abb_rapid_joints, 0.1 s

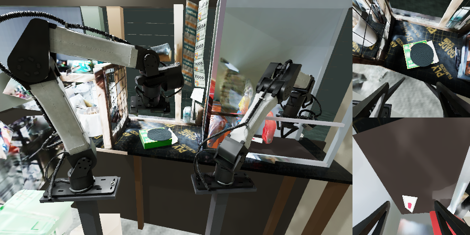R joints -61 132 119 -79 -5 55, 228 -610 76, 7 6 -100, -90 44 -3, 84. L joints -70 77 67 -69 -37 -70, 183 27 183, 63 6 -78, 7 -100 -3, 93. Camera -415 -2 407, 92 -12 -37, -11 -99 5
T_ROB_R: MoveAbsJ [-60.9,131.6,119.4,-78.9,-5.1,54.9], vmax, fine, tool0;
T_ROB_R: g_MoveTo 84.4;
T_ROB_L: MoveAbsJ [-69.8,77.3,67.1,-68.6,-37.4,-69.6], vmax, fine, tool0;
T_ROB_L: g_MoveTo 93.3;

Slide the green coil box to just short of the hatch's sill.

T_ROB_R: MoveAbsJ [-61.3,132.4,119.0,-79.9,-4.3,55.9], vmax, fine, tool0;
T_ROB_R: g_MoveTo 84.0;
T_ROB_L: MoveAbsJ [-72.7,85.9,65.6,-62.2,-44.7,-81.4], vmax, fine, tool0;
T_ROB_L: g_MoveTo 93.9;
